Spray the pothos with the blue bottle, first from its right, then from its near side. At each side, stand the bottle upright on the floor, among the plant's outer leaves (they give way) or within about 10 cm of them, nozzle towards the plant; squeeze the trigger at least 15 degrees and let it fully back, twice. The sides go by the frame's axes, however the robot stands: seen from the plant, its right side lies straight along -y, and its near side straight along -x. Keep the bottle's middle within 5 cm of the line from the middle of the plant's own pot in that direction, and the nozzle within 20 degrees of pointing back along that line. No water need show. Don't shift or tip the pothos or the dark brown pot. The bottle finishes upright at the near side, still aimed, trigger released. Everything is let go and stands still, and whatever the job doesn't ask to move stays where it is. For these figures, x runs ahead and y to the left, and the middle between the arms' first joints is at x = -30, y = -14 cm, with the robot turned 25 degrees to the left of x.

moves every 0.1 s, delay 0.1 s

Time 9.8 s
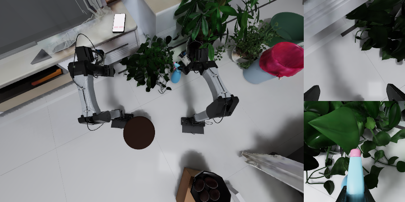C574 R544670366443571542561502579021 L417648344504587550600500491092

R490477514512483507490
R490481509511488507490
R489482504510491506490
R489484503509493507490
R491492500505494505490
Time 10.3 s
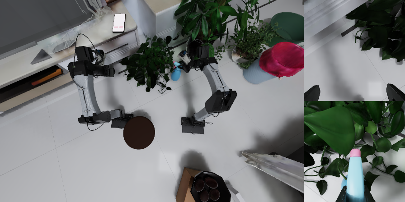C574 R544671370438568540552497585021 L417648344504587550600500491092

R492497497502496505490
R493497497501496504490
R493497497500497504490
R494495499501497504490
R494497498500497503490
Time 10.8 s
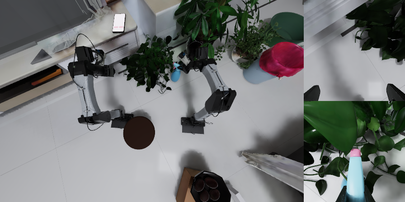C574 R544674369438569538552499585021 L417648344504587550600500491092

R495499497499498503490
R496501497498498502490
R496501497498498502490
R496501497498498502490
R495501497498498502490
R495500497498498502490
R496500497498498502490
R496500498499498502490
R495500498499498502490
R496500499
R497500499
R497500500
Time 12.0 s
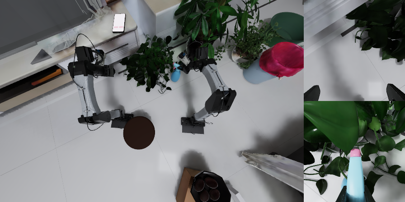C574 R544674369438569538551499586021 L417648344504587550600500491092

R498500500
hold
hold
hold
R499499500500500501540
R499499500500500501540
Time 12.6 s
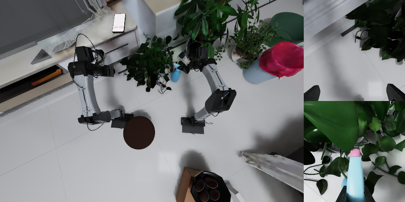C574 R544674369437568536550501586030 L417648344504587550600500491092

R505496498501506501539
R511493496503513501512
R516489490504520502521
R519483486505525502516
R519480484506529502512
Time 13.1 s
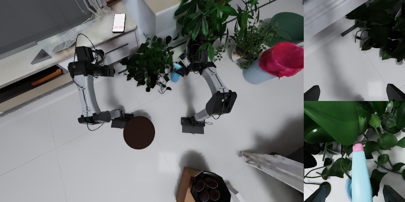C574 R545674366438564545560503580085 L417648344504587550600500491092

R519483483505531502505
R517489483504532503500
R513491483504533502500
R511494485504534502500
R510494488506535502500
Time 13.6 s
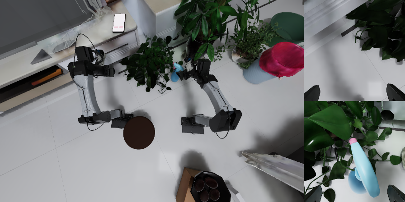C574 R547670358453558566582502557089 L417648344504587550600500491092

R510496491507536501500
R511498492507537501500
R512501494508538500500
R513502496510539500500
R513504498511540499500
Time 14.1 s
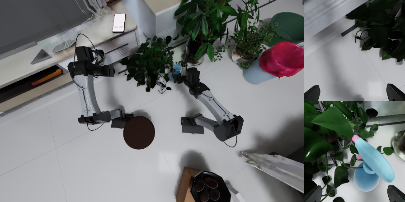C574 R541672354475553581596502528089 L417648344504587550600500491092

R514506500511541499500
R514512503511541498500
R514514504512541497500
R515512506513540497500
R514505508515539497500
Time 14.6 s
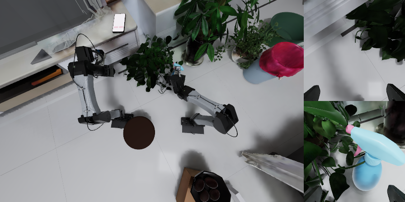C574 R537683354510549586600495492089 L417648344504587550600500491092

R513488508516531500500
R512480510517528500500
R511478511517525500500
R508482511516523499500
R507482506514519499500
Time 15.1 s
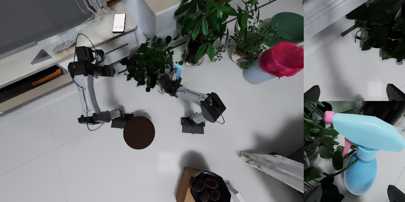C574 R538687358536542583593493463089 L417648344504587550600500491092

R508479506514516500500
R507477507514515500500
R507479508513515499500
R508481509513515498500
R508480509513514499500
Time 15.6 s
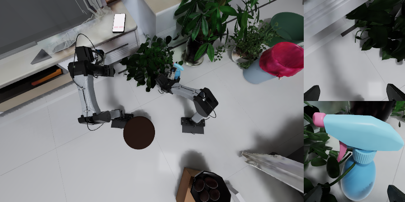C574 R538688360548539579587493451089 L417648344504587550600500491092

R508479507513511499500
R507477505512508499500
R507478502511506498500
R506479502510505498500
R506480502509505497500
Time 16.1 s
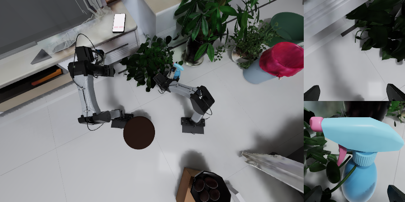C574 R538688361552537577584495446089 L417648344504587550600500491092

R506480502509505497500
R505482502508504498500
R505486501506503498500
R504490500504502498500
R503493499
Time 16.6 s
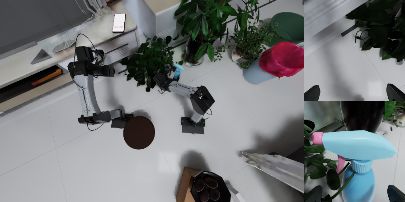C574 R539684362555531578582497443089 L417648344504587550600500491092

R502495499
R501497500
R500497500
hold
hold
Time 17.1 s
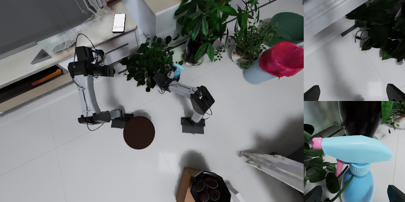C574 R540683362556529578582498442089 L417648344504587550600500491092

hold
hold
hold
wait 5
R505503510499502500500
R510504519499505500500
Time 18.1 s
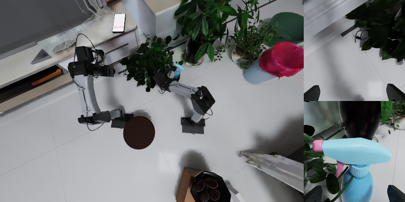C574 R540682362556529578582498442089 L417648344504587550600500491092

R509504519499504500500
R507508518
R506513516497500498500
R505515512496500497500
R504517509495500496488
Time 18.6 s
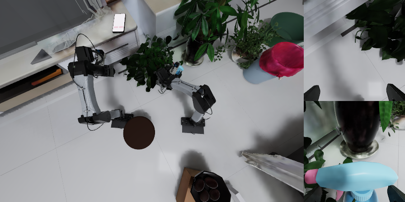C574 R544679369558529576579503439089 L417648344504587550600500491092

R501517507495499496488
R500515506496499497484
R500515504496500497490
R500515502496500497484
R500515502497500497488
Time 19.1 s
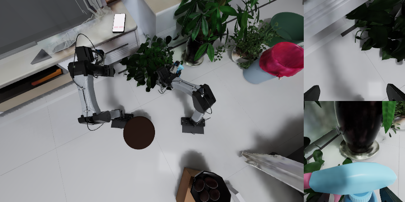C574 R544680370558529576579502439063 L417648344504587550600500491092

R502515500497500497480
R505515498497500497485
R506514497497500497486
R504514497497500498490
R504514497496500499491
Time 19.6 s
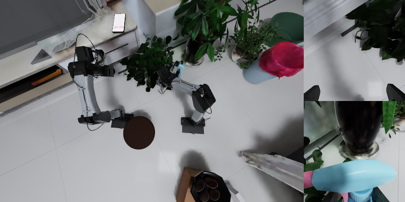C574 R545680371558528576579501439045 L417648344504587550600500491092

R503514497497500499492
R503513498497500499492
R501514499497500499514
R499513501497500499507
R497512503497500499500
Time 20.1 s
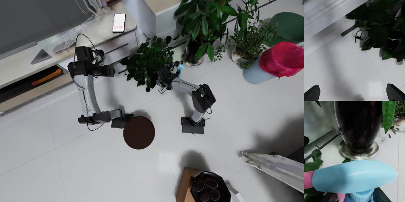C574 R545681370558529576580500440055 L417648344504587550600500491092

R497510503498500499519
R497508503498500500521
R498506503499500500511
R498501503
R498500503
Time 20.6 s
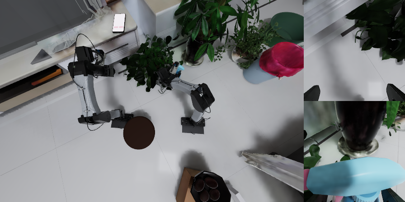C574 R545683370558530576580496440073 L417648344504587550600500491092

R497500503
R498500502502501501483
R499498501502501501483
R501496499502501501477
R504496497501501500485
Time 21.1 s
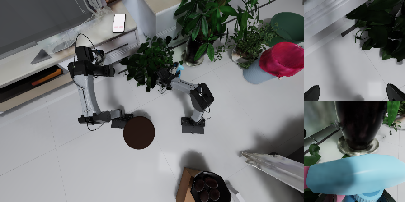C574 R545684371559530575580497439051 L417648344504587550600500491092

R504497497501500500486
R503497497501500501492
R503497497500500500493
R503497496500500500494
R503497496500500500494
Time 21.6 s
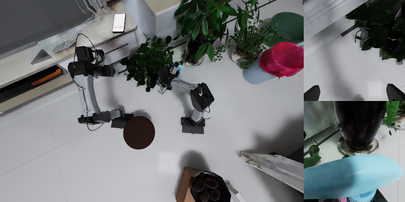C574 R545684371559530575579498439042 L417648344504587550600500491092

R503497496500500500504
R503497496
R502497496
R502497497
R501497498
R501497499
R501497499
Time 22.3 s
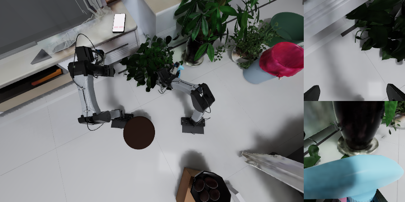C574 R546684370558531575579499439042 L417648344504587550600500491092

R501497499
R501497500
R500497500
R500497500
R500497500
R500497500
R500497500
R500497500
R500497500
R500498500
R500498501
R501498501
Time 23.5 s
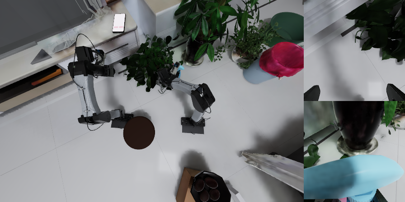C574 R546684370558531575580498439042 L417648344504587550600500491092

R500498501
R500498501
R500498501
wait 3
R497498503501500500514
R494498505501500500510
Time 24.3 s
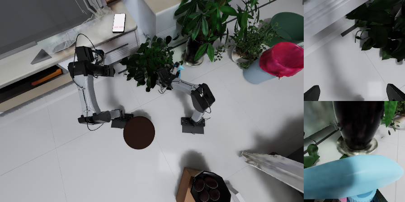C574 R546684370559530575579497439047 L417648344504587550600500491092

R494499505501500500523
R495502505500500501517
R496507502499499501527
R495512500497498501519
R491513493497498501510
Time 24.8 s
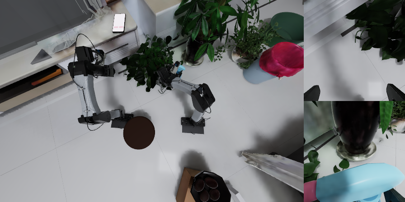C574 R546681370561527575578499437088 L417648344504587550600500491092

R486513488497498502500
R483511480497489503500
R482507477499480506500
R489509473496473501500
R490515475491469494500
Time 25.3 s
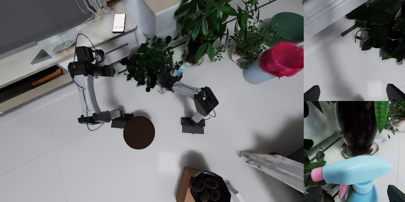C574 R545676363552522583583511445089 L417648344504587550600500491092

R491521480488466489500
R490523484487463487500
R491519489489462489500
R491516492491461490500
R493515495493461491500
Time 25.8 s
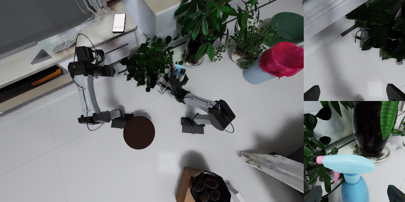C574 R549673356524520595596505474089 L417648344504587550600500491092

R491515496494460492500
R488515499495458494500
R484515500496457495500
R481516501496456497500
R478517500496455497500
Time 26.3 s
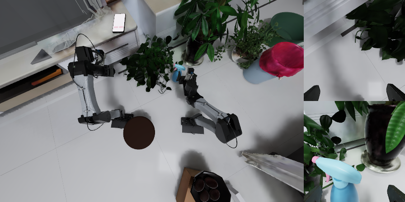C574 R557670358496517598600500505089 L417648344504587550600500491092

R475517501497454499500
R472517501497453500500
R468519503496453500500
R466514505497453501500
R464504506500454503500
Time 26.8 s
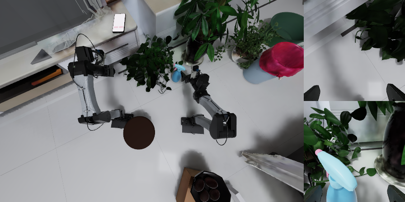C574 R559672364460518590591498541089 L417648344504587550600500491092

R465503505500455504500
R464506503499456504500
R467507500499458504500
R472507494499466504500
R475508490498470504480
